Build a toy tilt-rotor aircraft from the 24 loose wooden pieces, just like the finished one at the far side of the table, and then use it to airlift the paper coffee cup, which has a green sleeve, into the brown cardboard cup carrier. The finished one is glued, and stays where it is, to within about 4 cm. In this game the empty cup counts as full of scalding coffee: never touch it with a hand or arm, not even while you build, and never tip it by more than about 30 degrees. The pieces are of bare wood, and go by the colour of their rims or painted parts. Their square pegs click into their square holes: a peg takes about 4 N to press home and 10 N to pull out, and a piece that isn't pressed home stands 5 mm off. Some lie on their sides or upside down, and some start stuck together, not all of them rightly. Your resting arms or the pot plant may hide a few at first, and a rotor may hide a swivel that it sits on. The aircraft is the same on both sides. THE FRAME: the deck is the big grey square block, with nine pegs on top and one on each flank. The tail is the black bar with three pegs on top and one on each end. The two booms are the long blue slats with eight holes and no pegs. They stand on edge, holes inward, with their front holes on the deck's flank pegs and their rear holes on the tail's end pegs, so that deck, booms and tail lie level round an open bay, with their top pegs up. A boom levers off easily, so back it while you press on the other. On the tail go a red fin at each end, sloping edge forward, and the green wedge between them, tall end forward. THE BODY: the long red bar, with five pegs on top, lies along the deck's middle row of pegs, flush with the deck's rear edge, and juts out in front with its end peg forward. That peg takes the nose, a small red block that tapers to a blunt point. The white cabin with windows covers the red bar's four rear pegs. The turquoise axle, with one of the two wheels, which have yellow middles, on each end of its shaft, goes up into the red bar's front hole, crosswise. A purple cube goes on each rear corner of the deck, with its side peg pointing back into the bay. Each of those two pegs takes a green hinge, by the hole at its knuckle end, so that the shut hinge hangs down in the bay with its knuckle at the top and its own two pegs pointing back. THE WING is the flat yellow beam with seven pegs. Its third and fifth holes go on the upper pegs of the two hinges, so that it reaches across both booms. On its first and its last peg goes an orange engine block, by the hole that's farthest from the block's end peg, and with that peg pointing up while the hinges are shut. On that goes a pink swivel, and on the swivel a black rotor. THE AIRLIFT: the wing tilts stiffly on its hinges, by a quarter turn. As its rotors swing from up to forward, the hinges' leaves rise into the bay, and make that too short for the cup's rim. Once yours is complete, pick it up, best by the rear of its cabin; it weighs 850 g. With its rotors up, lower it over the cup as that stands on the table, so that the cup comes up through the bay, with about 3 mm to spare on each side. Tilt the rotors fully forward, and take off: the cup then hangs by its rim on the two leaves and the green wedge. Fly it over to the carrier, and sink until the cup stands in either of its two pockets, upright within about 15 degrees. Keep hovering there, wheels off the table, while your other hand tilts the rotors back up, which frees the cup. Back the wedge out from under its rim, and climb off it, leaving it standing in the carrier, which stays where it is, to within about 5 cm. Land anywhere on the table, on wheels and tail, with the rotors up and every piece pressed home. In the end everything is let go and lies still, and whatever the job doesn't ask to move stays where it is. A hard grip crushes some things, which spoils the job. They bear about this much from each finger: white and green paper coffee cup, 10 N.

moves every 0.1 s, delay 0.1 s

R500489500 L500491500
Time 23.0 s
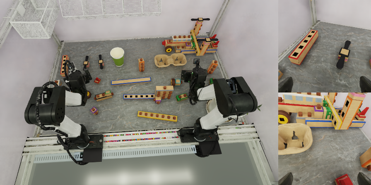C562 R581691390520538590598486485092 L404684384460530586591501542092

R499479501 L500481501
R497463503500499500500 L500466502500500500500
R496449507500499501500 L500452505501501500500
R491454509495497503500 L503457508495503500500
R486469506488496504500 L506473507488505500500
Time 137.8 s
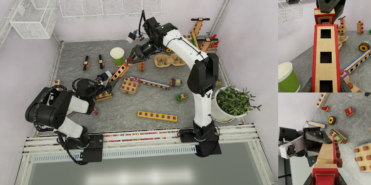C562 R485654374420555477536576555030 L471669366577501564562525426032

R500496498509506497490
R500494498508505498490 L500497500
R499495498506504499490 L500497501
R500497499503503500490 L500498501
R500498499 L500498501
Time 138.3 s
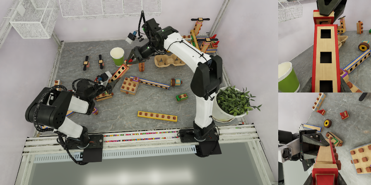C562 R485653373420558484540571558030 L471669366577501564562525426032

R501498498 L500498501
R502498497
R502499497
R502499497
R502498497
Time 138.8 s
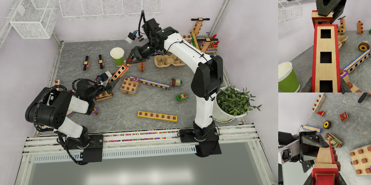C562 R485653374420558486540570558030 L471669366577501564562526426032

R501498498
R501498498
R500499499
hold
hold
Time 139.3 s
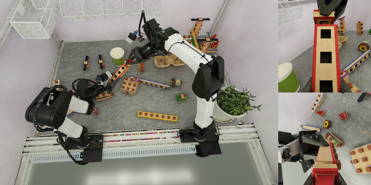C562 R485653373420558486541570558030 L471669366577500564562526426032

hold
R501500499500501500490
R502500499500503500490
R501501498
hold
R498500501
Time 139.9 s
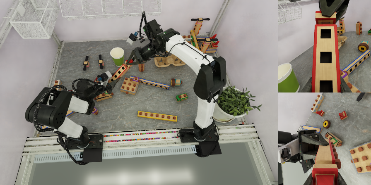C562 R485653372420558488542570557030 L471668366578500563561526425032

hold
hold
R499501501
hold
hold
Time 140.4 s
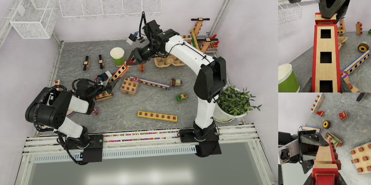C562 R485654372420558488543570557030 L471668366577500563561526425032

R499500501
R499501501
R499501500
R499502500
R498502499
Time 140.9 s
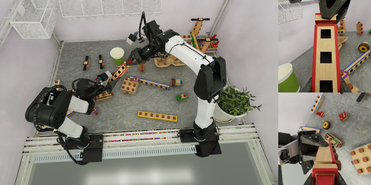C562 R485654372419558488542570557030 L471668366577500564561526426032

R498503499
R497503499
R497504498
R498504498 L501501499
R498503498 L501501499
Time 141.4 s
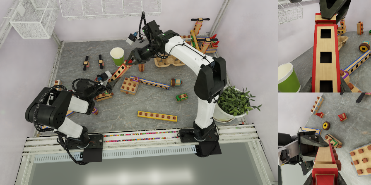C562 R484654373419558489543570557030 L470668366577500564562526426032

R498503498
R498502498
R498503498
R498502498
R498502498
R498502498
R498502498
R499502498
R499501498
R499501498
R499502498
R499501498
R499501498
R499501498
R499501499
R499501498
R499501499
R499501499
R499501499
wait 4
R494509495498498499490 L502490500504501499490
R490516491498496499490 L504482501507501498490
R488520489497495498490 L505475501509501498490
R488522488497495498490 L505470503511500497490
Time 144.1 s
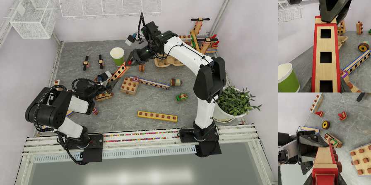C562 R484655372420559488543570558030 L471668366577500564561526425032

R487525487497495498490 L506466503513501497490
R486527485496494498490 L506463503514501496490
R485528484496494498490 L507461503515501496490
R486527484496494497490 L508460502515501496490
R486527483495494497490 L508460502515502496490
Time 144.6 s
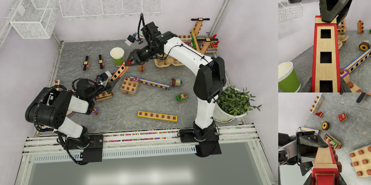C562 R483656373419558489542569558030 L470669367576501565562526426032

R486526483495496500490 L508460501515502495490
R485525483495497504490 L509459501515502495490
R486524483497498501490 L509457501516503495490
R486519484500499497490 L509452502518503494490
R487515484501496493490 L509448502519502493490
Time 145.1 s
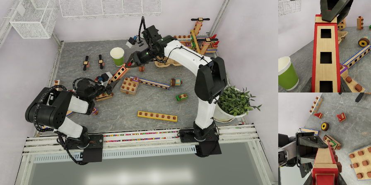C562 R483659372418557490542571557030 L470672366576505564562524425032

R488515484501495489490 L509447502520502493490
R489515484498492489490 L509447502520502493490
R490516483495489490490 L509449502519502493490
R491520481491489494490 L509452502518503494490
R492522479489489498490 L510454501518504495490
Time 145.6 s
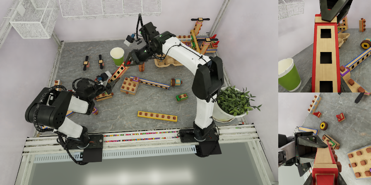C562 R482657373422561488544567560030 L469670367575503566564524427032

R492521478489492502490 L511454500518504495490
R491521478490494506490 L511454500518504495490
R490521479493497505490 L511454500518504495490
R489518479497500504490 L511451500519504494490
R489513479498497499490 L510447501521504493490
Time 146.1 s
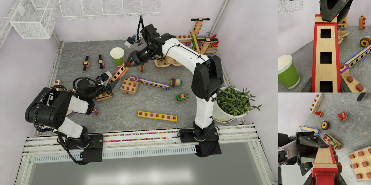C562 R483659373418556488541572557030 L469673366576506565562524426032

R489512480497494494490 L510445501521503493490
R488511481497493494490 L510445502521503492490
R488513481497493495490 L509446502520503492490
R489516481496494496490 L510449501519503493490
R490517481496494496490 L510450501519503493490
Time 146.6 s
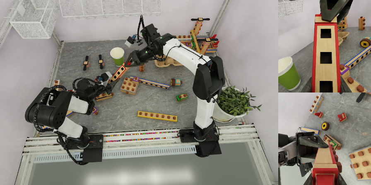C562 R482658373419557488542570558030 L469671367575504566563525426032

R490517481496494496490 L510450501519503493490
R489517481496494496490 L510450501519503493490
R489517481496494496490 L510450501519503493490
R489517481496494496490 L510450501519503493490
R495509486497496497490 L509457500516503494490
R499503491499497498490 L508462500514503494490
R502499494500498499490 L507467499512503495490
R504495497 L506470499511502495490
R506492499501499500490 L505472499510502495490
R506491501 L505474500509502496490
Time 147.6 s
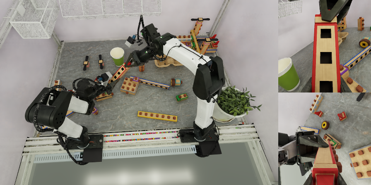C562 R483657372420558488542570558030 L470671366576503565562525426032

R507492501 L503479500508502497490
R507492500502499501490 L502482500506501497490
R508491500 L502486501505501498490
R509490500 L501489501504500498490
R510489500 L500492501503500498490
R510489500 L500492501503500498490
R510489500 L500492501503500498490
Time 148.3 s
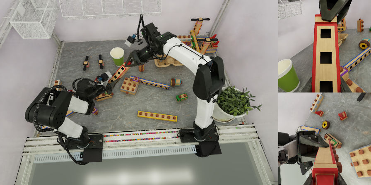C562 R483657372420558487542570558030 L470670366577503564562525425032

R510489501503499502490 L500492501503500498490
R509488501503499502490 L500492501503500498490
R509488501503499502490 L500491501
R509488501503500502490 L500491501
R507489500503499502490 L500492501
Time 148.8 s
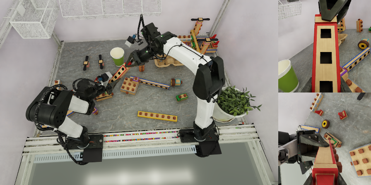C562 R483657372420559487542570558031 L471670366577502564561525425032

R506490499503499502490 L500492501
R505492500 L499494501
R504494500 L499496501
R503496501 L499498502
R503496501 L498499502
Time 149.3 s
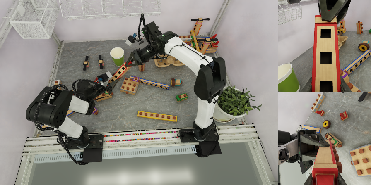C562 R484655371420558487541569560030 L471669366577500564561527426032

R503497501 L499499502
R503499499503499502490 L499500502
R503502497505498502490 L498500502
R505503496507498503490 L499500502
R507504496509497504490 L498501502497500500490
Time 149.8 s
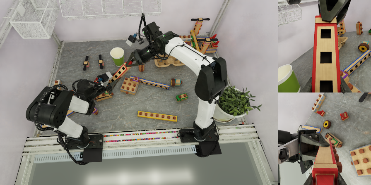C562 R485654371419557488540569561030 L471668365578499563560529426032

R504505497508497503490 L498502503496499499490
R501505499507497502490 L496502504495498498490
R500505500506497502490 L496502504494498497490
R500505500506497501490 L495502505493498497490
R500505500505497501490 L495502505493498497490
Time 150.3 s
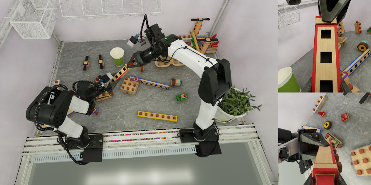C562 R486655370417556490538568562030 L472668365579499562559532426032

R500505501505497501490 L495502505493498497490
R500505501505497501490 L496502505493498497490
R499505501505497501490 L496502505493498497490
R499505501505497501490 L495502505493498497490
R499505500505497501490 L495502505493498497490
R502503499505498502490 L496502505493498497490
R504502498505499503490 L496502505493498497490
R504502498505499503490 L495502505493498497490
R505503498507498504490 L495502505492497497490
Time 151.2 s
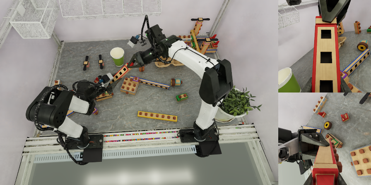C562 R486655369417555491538568562030 L472668364579499561558533425032

R506504498509497505490 L494502506492497496490
R504504498509497505490 L494503507492496496490
R501505499508497503490 L493503508491496496490
R500504500507497502490 L492503509490495495490
R500504501507497502490 L491503509489495495490
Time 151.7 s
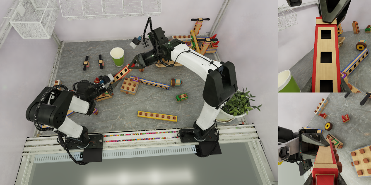C562 R487655368415552492536568563030 L473668364580499560556536425032

R500504501507497502490 L491503509489495495490
R499505501507497502490 L491503509489495495490
R499504501507496502490 L491503509489495495490
R499504501507496501490 L491503509489495495490
R499504501507497501490 L491503509489495495490
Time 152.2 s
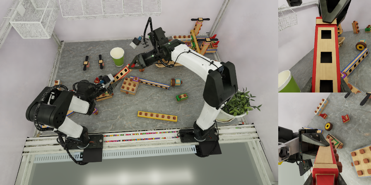C562 R488655368415552493536568563030 L473668364581499559556536425032

R499504501507497501490 L491503509489495495490
R502503500506498502490 L491503509489495495490
R504502498505500503490 L491503509489495495490
R504502498505500503490 L491503509489495495490
R505503498508499504490 L491503510489494494490
R506504498510498505490 L490504511489493495490
R504505499510498504490 L489504512488493494490
R501505500509497503490 L488504513487492494490
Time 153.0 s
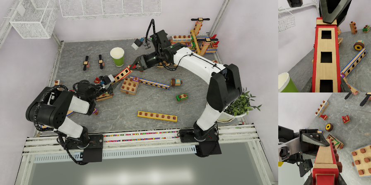C562 R489655366413549495535568564030 L474667362582498557553538425032

R500505502508497502490 L487504514487492493490
R500505502508497502490 L487504514486492493490
R500505502508497502490 L487504514486492493490
R500505502508497502490 L487504514486492493490
R500505502508497502490 L487504514486492493490
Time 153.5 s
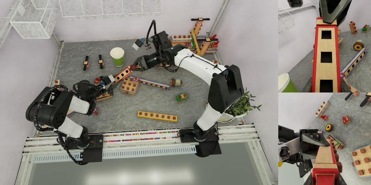C562 R489655366413549496535568564030 L474667362582498557553539425032

R500505502508497502490 L487504514486492493490
R500505502508497502490 L487504514486491493490
R500505502507496502490 L487504514486491493490
R502506499509498503490 L487504514486491493490
R504506496510499505490 L487504514486491493490
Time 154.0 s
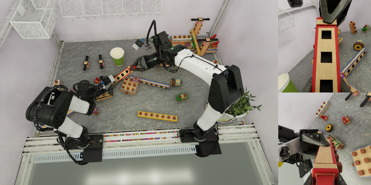C562 R490655366412548496535568564030 L475668362582499557552539424032

R505507494510500505490 L487504514486491493490
R504505497509499504490 L485503516485490492490
R501505499509498503490 L484502517485489491490
R499505500508497502490 L483502518484489491490
R498505500508497502490 L483502518484489491490
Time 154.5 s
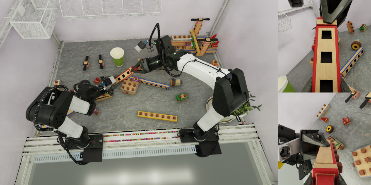C562 R491656364411545499534568564030 L476668361584499555550541424032

R498506500508497501490 L483502518484489491490
R497506500508497501490 L483502518484488491490
R497506500508497501490 L483502518484489491490
R497507500508497501490 L483502518484489491490
R497507501508497501490 L483502518484489491490
R497507501508497501490 L483502518484489491490
R496507501508497501490 L483502518484489491490
R496508501508497501490 L483502518484489491490
R496508501508497501490 L483502518484489491490
R496508501508497501490 L483502518484489491490
R495509501508497501490 L483502518484489491490
R495509501508497501490 L483502518484489491490
R495510501508497501490 L483502518484489491490
R494510501508497501490 L483502518484489491490
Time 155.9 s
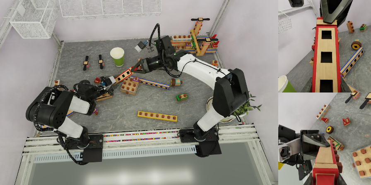C562 R491656364411545500534568565030 L475668361584499555550541424032

R494510501508497501490 L483502518484489491490
R494510501508497501490 L483502518484489491490
R494510500508497501490 L484502518484489491490
R494510500508497501490 L484502518484489491490
R495510500507497500490 L484502518484489491490
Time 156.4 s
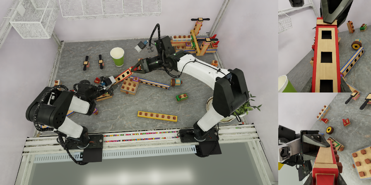C562 R490656365410544500534568565030 L475668362583499555551541424032

R495510500507497500490 L484502517485489491490
R495510500508497500490 L484502517485489491490
R495509500508497500490 L484501517485489491490
R495509500507497500490 L484501517485489491490
R498504500504499500490 L484501517485489491490
R502498501500500500490 L484501517485489491490
R505500498503499501490 L484501517485489491490
R506502496506499502490 L484501518485489491490
R506504493509498503490 L484502518485489491490
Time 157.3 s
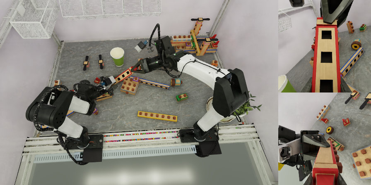C562 R491656364410544501534569564030 L476668361584499554550540423032

R507505492510497503490 L483502518485488491490
R506504495510496502490 L481502520485487491490
R505503497509496502490 L480502521484487491490
R503504497509496501490 L480502521484487491490
R501505497509495501490 L480502521484487491490
